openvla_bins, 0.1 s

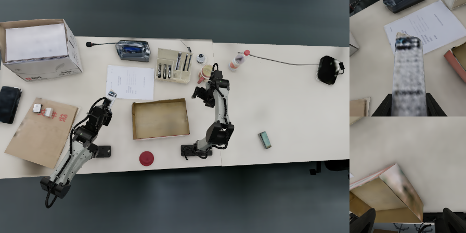R 145 -93 1250, -38 23 89, 86 44 25, 93. L -371 -41 1143, 5 -55 84, 88 42 22, 46. Camera 1331, 14 -15 -98

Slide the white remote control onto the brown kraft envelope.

139 131 130 128 128 124 255 118 128 127 127 127 124 1
